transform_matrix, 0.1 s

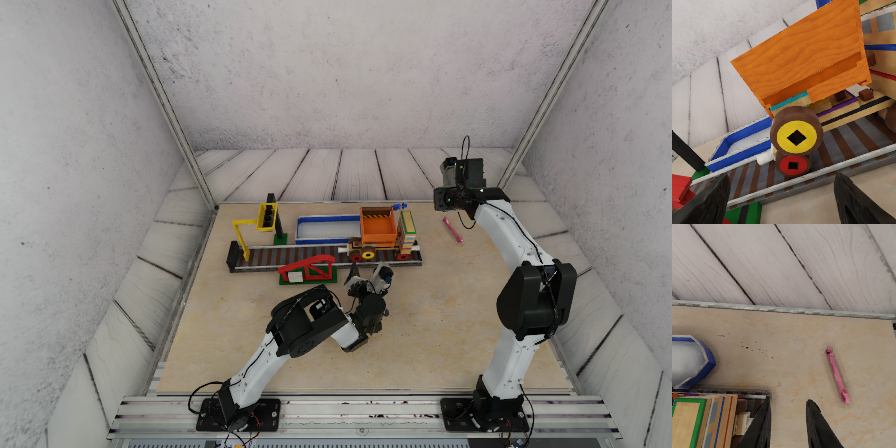R 539 -266 243, 74 4 -67, 9 -100 4, 25. L 372 -28 101, 100 3 -1, 2 -89 -45, 76. Camera -125 54 880, 66 1 -75, 0 -100 -1
right matrix: 0.665 0.088 0.741 0.539 0.086 -0.995 0.040 -0.266 0.741 0.037 -0.670 0.243; gripper: 0.025
left matrix: 0.020 0.021 1.000 0.372 -0.452 -0.892 0.028 -0.028 0.892 -0.452 -0.008 0.101; gripper: 0.076

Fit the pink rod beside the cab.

right matrix: 0.642 0.223 0.734 0.560 0.193 -0.973 0.127 -0.318 0.742 0.061 -0.667 0.202
left matrix: 0.022 0.022 1.000 0.372 -0.453 -0.891 0.030 -0.028 0.891 -0.454 -0.010 0.101; gripper: 0.077
